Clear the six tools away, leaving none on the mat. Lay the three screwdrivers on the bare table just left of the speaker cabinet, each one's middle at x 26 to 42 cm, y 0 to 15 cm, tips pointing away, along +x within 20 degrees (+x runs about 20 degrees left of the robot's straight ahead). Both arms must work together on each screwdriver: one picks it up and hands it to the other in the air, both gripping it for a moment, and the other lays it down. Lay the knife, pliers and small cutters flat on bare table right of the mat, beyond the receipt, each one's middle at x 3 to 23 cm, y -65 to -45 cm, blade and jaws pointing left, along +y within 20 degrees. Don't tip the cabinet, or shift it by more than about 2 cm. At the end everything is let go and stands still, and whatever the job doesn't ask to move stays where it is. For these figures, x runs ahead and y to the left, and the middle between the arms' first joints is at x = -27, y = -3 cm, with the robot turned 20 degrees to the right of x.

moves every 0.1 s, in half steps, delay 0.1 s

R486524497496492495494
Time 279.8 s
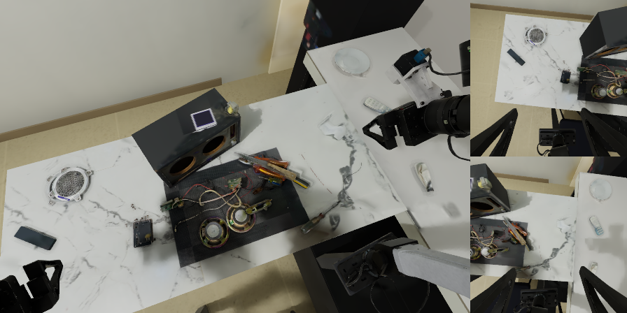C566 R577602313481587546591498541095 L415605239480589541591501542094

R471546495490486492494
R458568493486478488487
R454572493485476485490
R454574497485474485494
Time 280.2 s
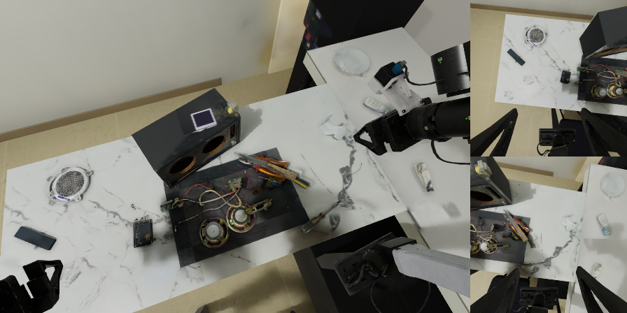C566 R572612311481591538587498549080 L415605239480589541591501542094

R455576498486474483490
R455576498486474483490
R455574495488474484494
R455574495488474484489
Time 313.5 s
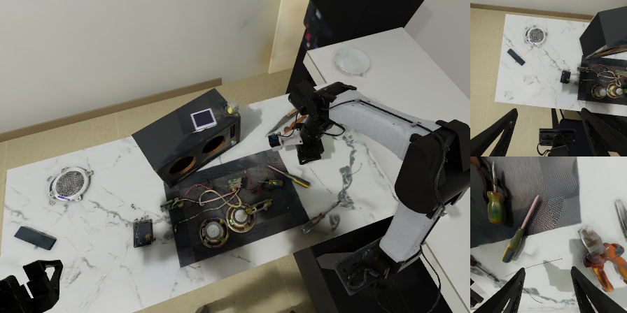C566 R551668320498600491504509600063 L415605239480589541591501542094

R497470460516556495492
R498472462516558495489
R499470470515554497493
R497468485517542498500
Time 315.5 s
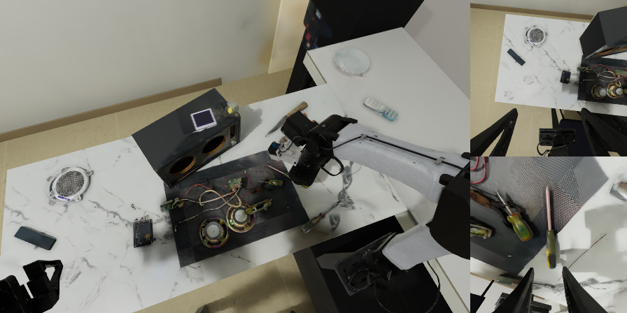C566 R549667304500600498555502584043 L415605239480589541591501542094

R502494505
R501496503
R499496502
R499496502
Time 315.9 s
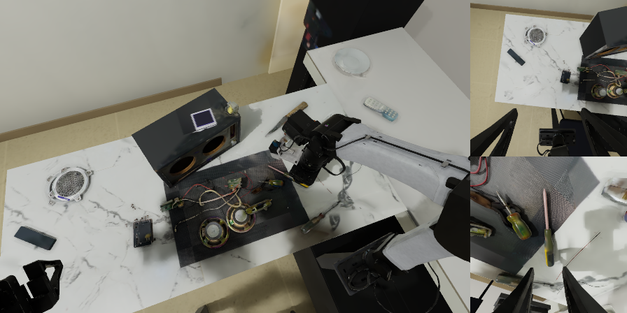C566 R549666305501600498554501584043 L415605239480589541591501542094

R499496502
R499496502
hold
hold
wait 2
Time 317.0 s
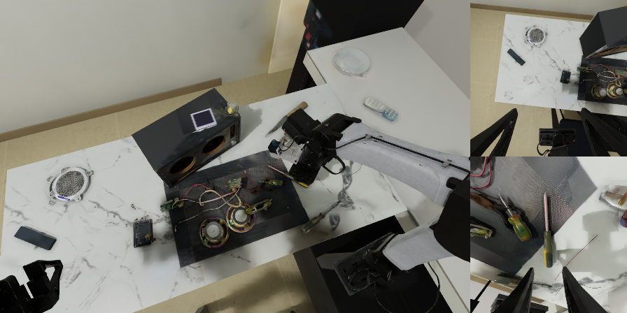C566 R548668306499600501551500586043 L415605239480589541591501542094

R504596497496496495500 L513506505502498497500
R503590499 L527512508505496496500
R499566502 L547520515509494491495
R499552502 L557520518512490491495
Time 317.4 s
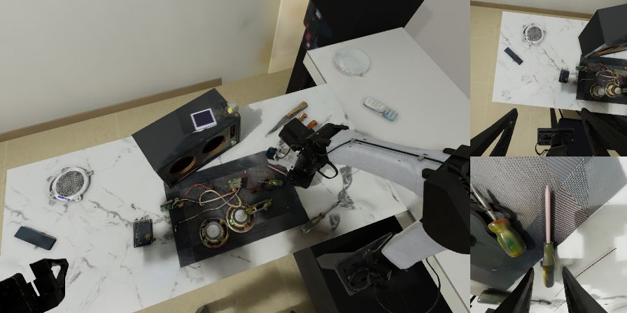C566 R548677306500600499550500587043 L419608240483590541591498542093

R501538498 L563518523517486489493
R505532496 L566518530520482488495
R508526490495500497500 L568522531521480487493
R509522489494500494500 L564520533521478487495
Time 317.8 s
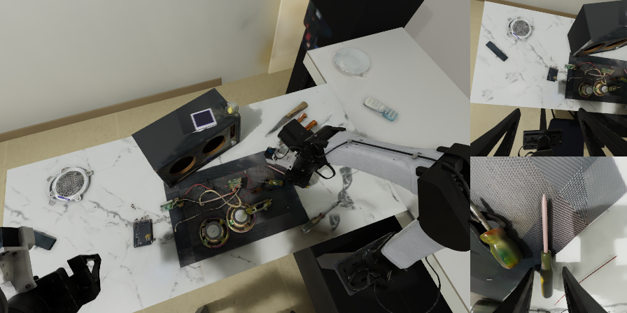C566 R547678307499600501550499587043 L432613243488588546590489543084

R510522487494500494460 L561520534521476487494
R510522487494500494460 L562520537522476485500
R511500488494500494478 L562520537524474486493
R509478489494500494482 L562520537524474486495
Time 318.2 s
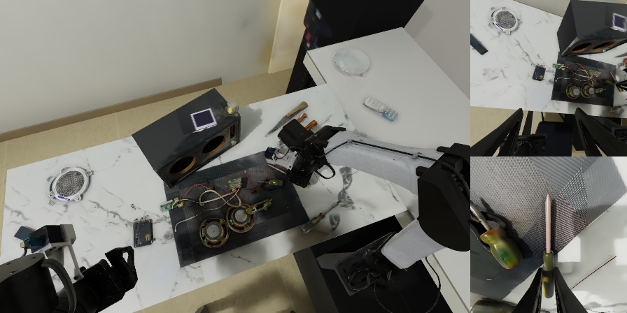C566 R547678307499600501550499587019 L445619247493586550586480547076

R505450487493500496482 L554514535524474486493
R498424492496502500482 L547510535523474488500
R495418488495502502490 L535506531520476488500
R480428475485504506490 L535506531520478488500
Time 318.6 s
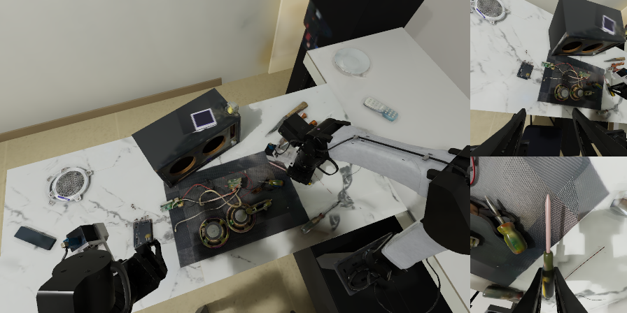C566 R547668308499600501550499587019 L456623250495583556581472550070

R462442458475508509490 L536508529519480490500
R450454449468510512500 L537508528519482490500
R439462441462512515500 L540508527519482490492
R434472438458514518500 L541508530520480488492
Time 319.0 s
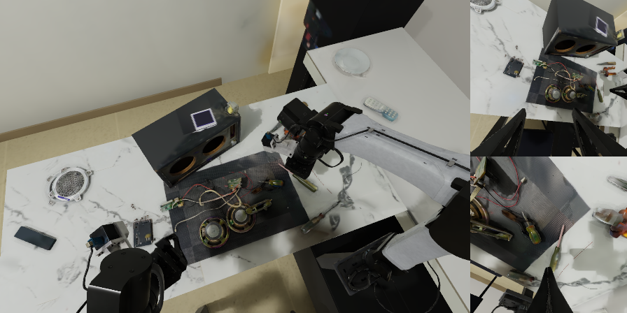C566 R539656305491600496550508586000 L464627253496580560577465553066

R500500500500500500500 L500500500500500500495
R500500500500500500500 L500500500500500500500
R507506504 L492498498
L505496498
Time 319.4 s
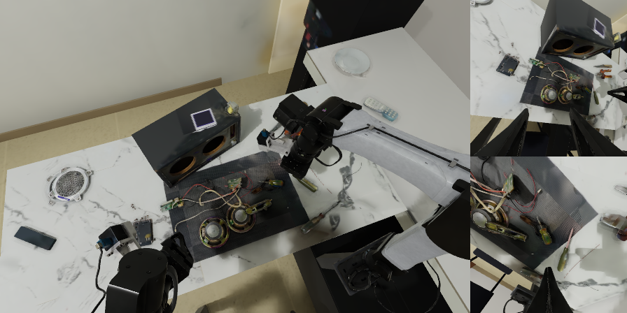C566 R537654304489599492551512585000 L466628254496579561576463553062

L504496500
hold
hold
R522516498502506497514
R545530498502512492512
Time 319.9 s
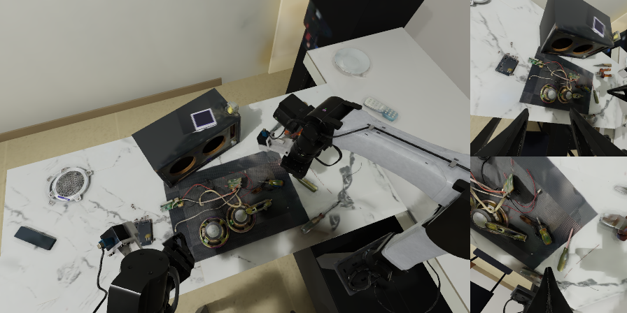C566 R537654304489599493551512585003 L466628253497579561576463553062

R565544495504516489528
R568546497506518485518
R557542500507518488510
R545534502509514489500
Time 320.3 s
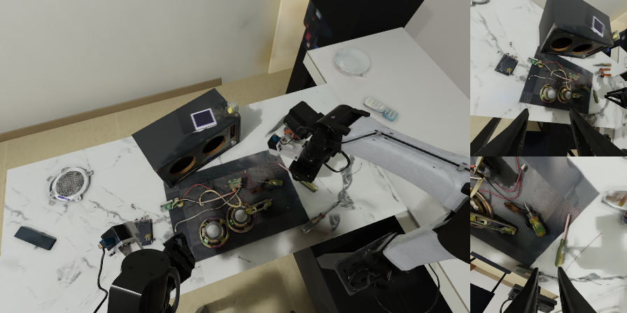C566 R547660302494600494557508582030 L466627254497579561576462553062

R537530504507512492500
R532526504507510492510
R529524502506510494510
R527522501506510494505
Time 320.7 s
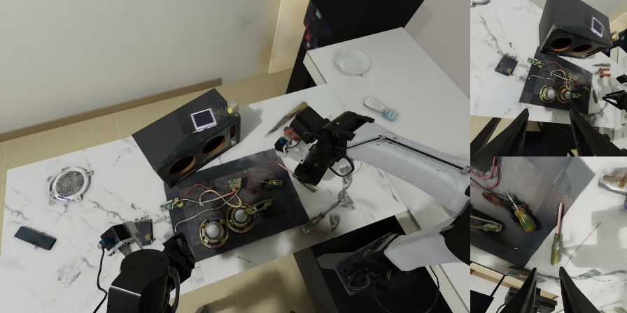C566 R551663302497600496561505579039 L466627254497579561576462553062

R523520499503508495500
R522518501503508495500
R523520499503508495500
R523518497503508495500
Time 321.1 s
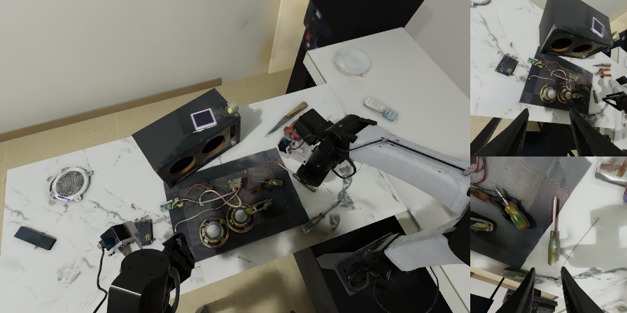C566 R554664302499600498563503578039 L466627254496579561576463553062

R518516496502506497500
R513512498
R510512499
R508510498
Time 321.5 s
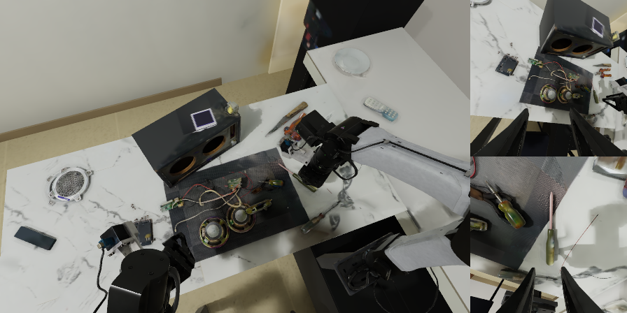C566 R555665303499600499564502577039 L466627254496579561576463553062

R509510496
R509508496
R505506498
hold
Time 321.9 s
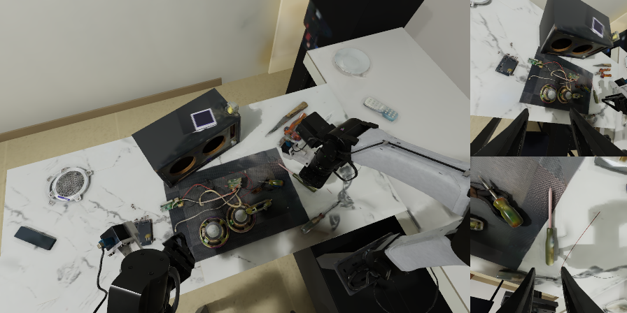C566 R556666302500600498565502576039 L466627254496579561576463553062

hold
hold
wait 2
R498520503
R493538508
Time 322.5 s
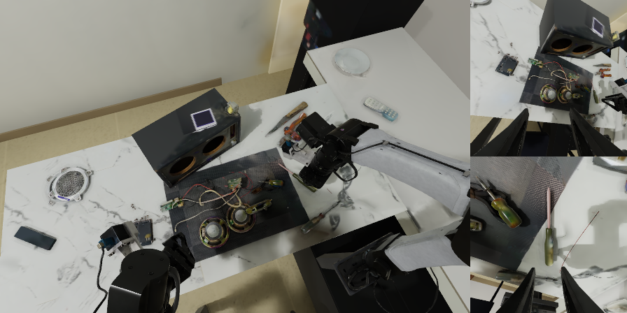C566 R556666302500600499565501576039 L466627254496579561576463553062

R493554508
R493562508
R497562505
R494548506
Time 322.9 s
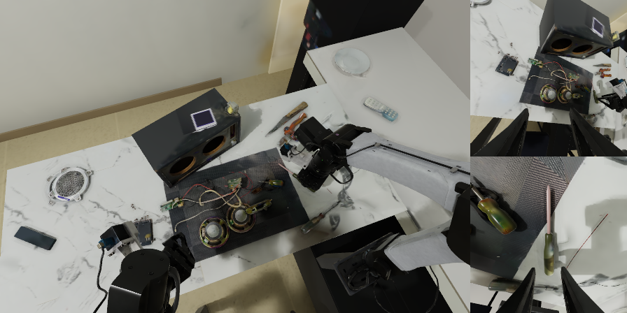C566 R556674302500600499565501576039 L466627254496579561576463553062

R493540508
R494534506
R499536502
R500536500
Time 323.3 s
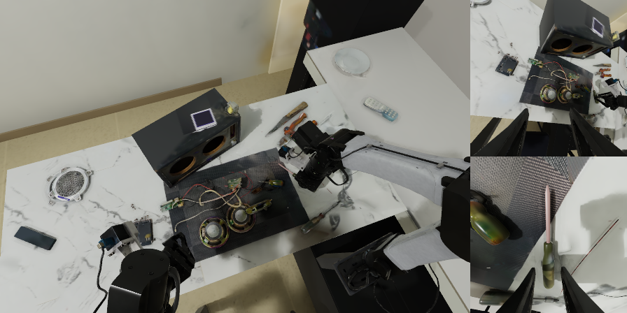C566 R555677303499600500565501576039 L466627254496579561576463553062

R500532500
R500528500
R501526498
R502522497
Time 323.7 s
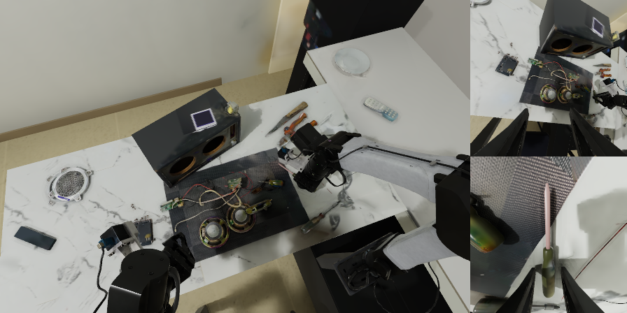C566 R555679304498600501565501576039 L466627254496579561576463553062

R502518497496500495500
R502514497496500495500
R502512497496500495500
R502512497495500497460
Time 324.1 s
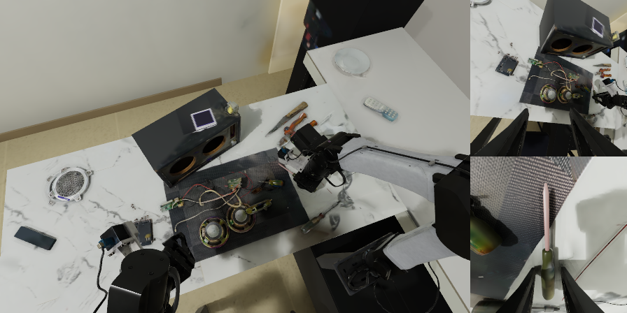C566 R555680304499600501565500576039 L466627254496579561576463553062

R502512497493500496460
R500512496495500497481
R500512496495500497481
R500512496495500497481
R500512496495500497490
R500510496495500497490
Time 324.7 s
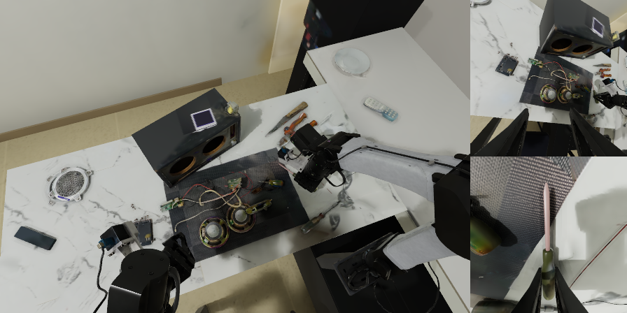C566 R555680304499600500565500576019 L466627254496579561576463553062

R502510497
R502510497
R502510497
R502510497
R502510497
R502510497
R502488497
R502466497
R497438494
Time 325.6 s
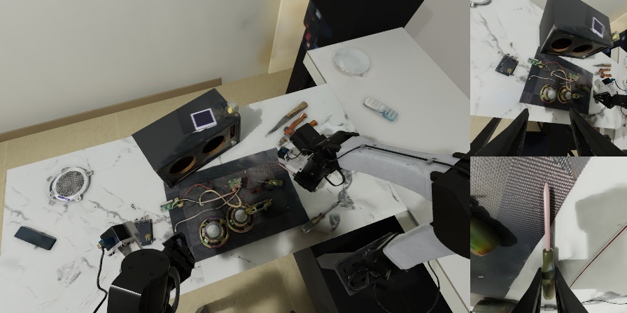C566 R555679303500600499565501576019 L466627254496579561576463553062

R490412497496500503490
R489404496
R470406483491502511490
R453416469484502516490
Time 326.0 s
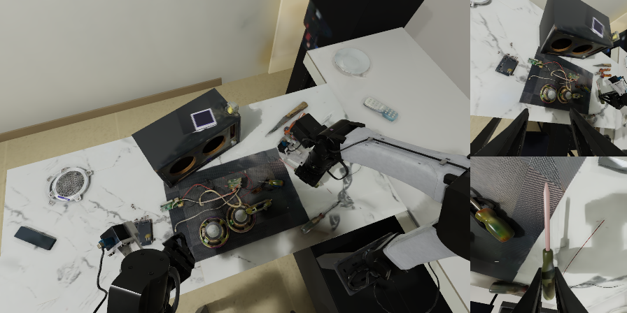C566 R554668305500600498566501575019 L466627254496579561576463553062

R437424458477502521490
R424432451473502524490 L508504502501498498500
R419442448469502526490 L517508507504496497500
R417450447468504525490 L522510510505496496500
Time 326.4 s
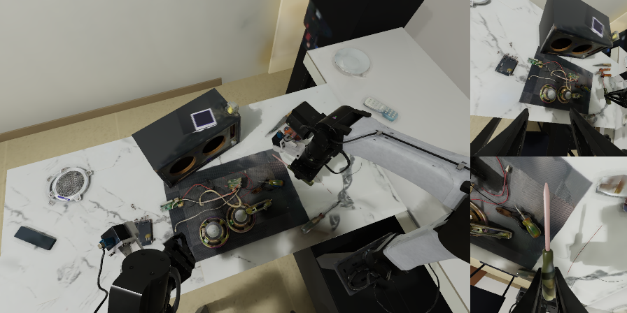C566 R543658302490599490566514574019 L467627253497579561576462553062

R415456448465504526490 L530516517508492493495
R410456448467504527490 L534522521511488492495
R407458448466504529490 L540528522512486491500
R404462447466504529490 L541528525513484489495
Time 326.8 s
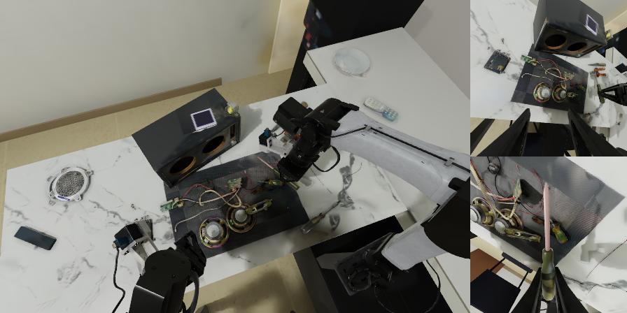C566 R530653296479595477564531570019 L474629255499577564575458552057

R403466448466506529490 L539524529516482488495
R400470449467506530490 L541524530517480486500
R426474461476504523490 L526518524513484489500
R421474465476504526490 L526516524513484489500
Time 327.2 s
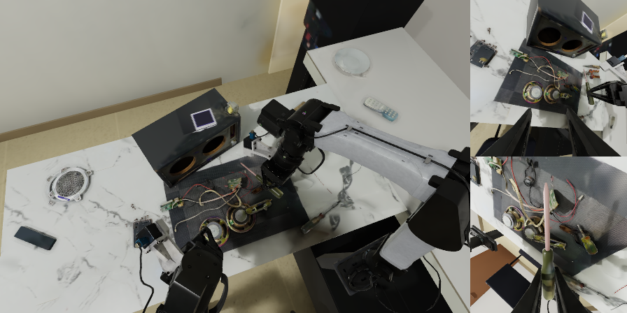C566 R518651290469588465562547563019 L482633258499574568569451553053

R413476468477504529490 L528516524515484490500
R397478463475504532490 L541524525515484490500
R416478469481502526490 L528524520511486492500
R417476472481502526490 L522518519511486492493
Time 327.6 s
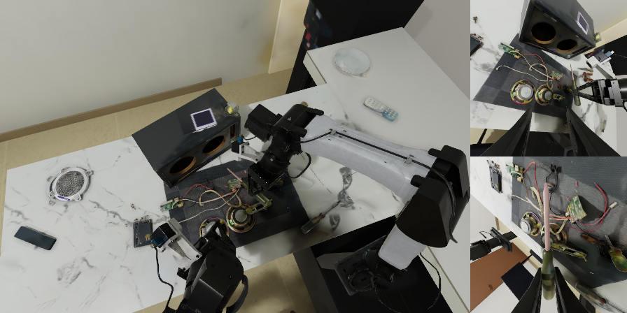C566 R508651285462582457560557556019 L488635261499570571565446554053

R420472476481504526490 L515514518511486492493
R420474476482502529490 L519516515510488494500
R425476474483502527490 L517520511507490495500
R435476477485500523490 L509518509506490497500
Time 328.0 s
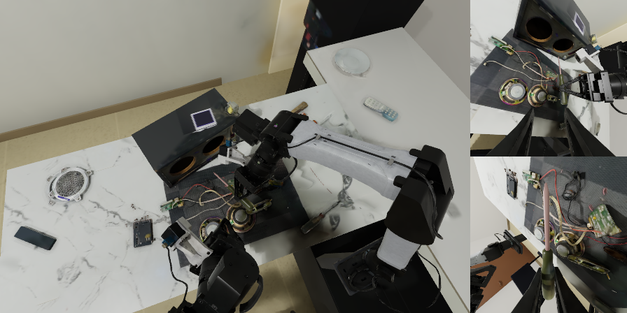C566 R499651283455576452557565550019 L492636264499567574560441554046

R443474482487500523490 L505516507506492497500
R449474485488500521490 L503516506505492498500
R456476485489500519490 L503518504503494499500
R458476486492498518490 L503518504
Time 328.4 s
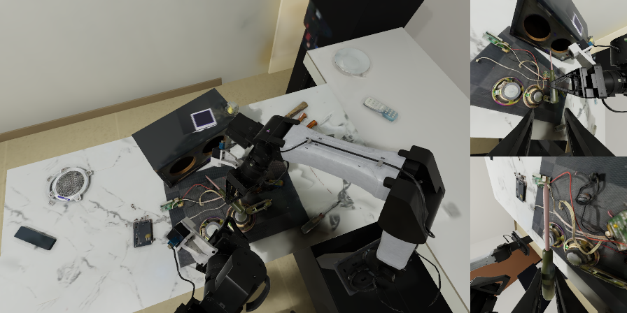C566 R494651281451571449555570546019 L494636265498565576557438554046

R460476485492498518490 L501516503502496501500
R462478486493498517490 L501516503503496499500
R464478487493498517490 L501514503
R469478490494496515490 L499514502
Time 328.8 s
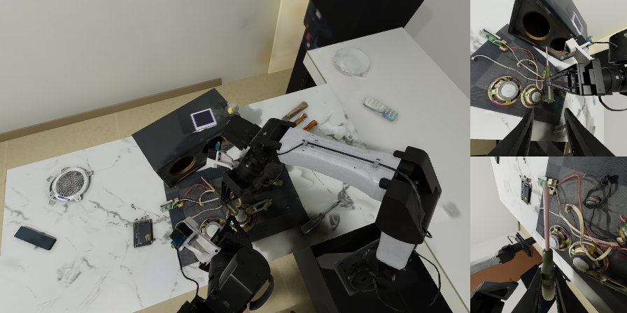C566 R491650280449569448553572544019 L495636266499564577556437554046

R475478491495496513490 L497516498
R479478493497496514490 L495516497
R482478492498496512490 L495516497
R482478492498496512490 L495516497
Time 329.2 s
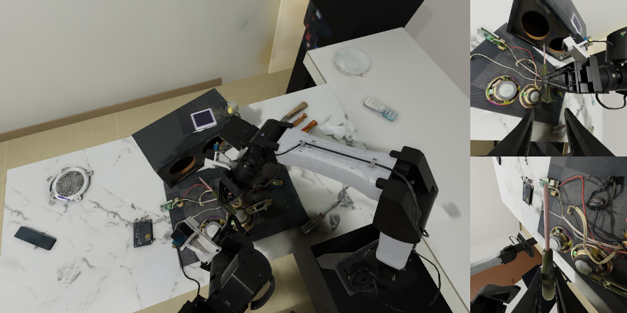C566 R490650280448568448553573543019 L495637266498564577556436554046

R483478490498496512490 L495514497
R484480491499496511490 L496508500
R489484496498496508490
R494488499
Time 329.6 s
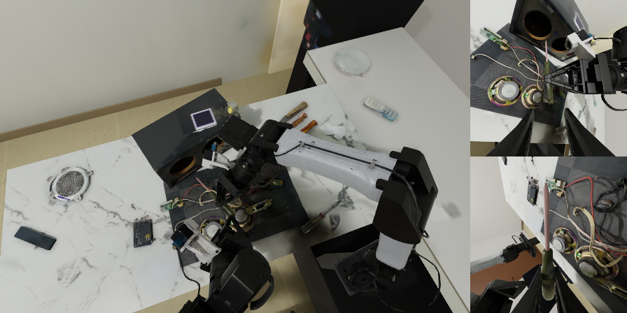C566 R488648279446565446549576543019 L495638265497564577556437554046

R497496501
R503504499
R504508500
R504508500
